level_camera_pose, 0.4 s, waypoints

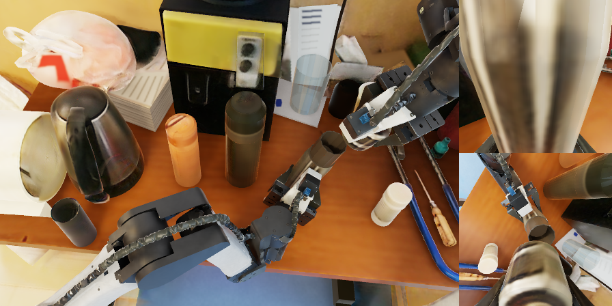R 233 446 382, -31 92 23, -45 -35 82, 57. L 169 675 429, 46 -1 89, 86 24 -45, 60. Camera 735, 1 81 59, 100 -1 0
R558611345469592523455465582057 L542669357546499589586524455060

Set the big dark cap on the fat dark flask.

R558611346469592523455465582016 L540663358547495588582539458020
